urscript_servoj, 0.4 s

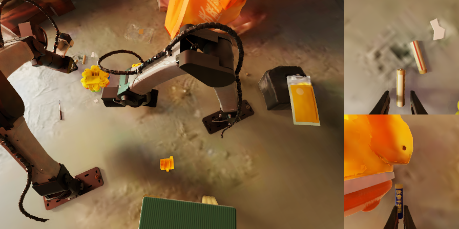R joints 64 112 68 -52 28 100, 211 -63 15, 37 -28 -88, -58 -81 2, 9. L joints -10 127 93 -37 12 30, 478 185 14, 27 -26 -93, -67 -74 1, 30. Camera -122 -20 701, 30 -13 -94, -42 -91 -1
servoj([1.1093, 1.9492, 1.1929, -0.9109, 0.4803, 1.7454]) # right
rq_move(229) # right
servoj([-0.1784, 2.2158, 1.6248, -0.6505, 0.2117, 0.5176]) # left
rq_move(173) # left

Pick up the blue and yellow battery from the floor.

servoj([1.1200, 1.7746, 1.2039, -0.9878, 0.3963, 1.3884]) # right
rq_move(255) # right
servoj([-0.1899, 2.1188, 1.6300, -0.7879, 0.2416, 0.5016]) # left
rq_move(172) # left
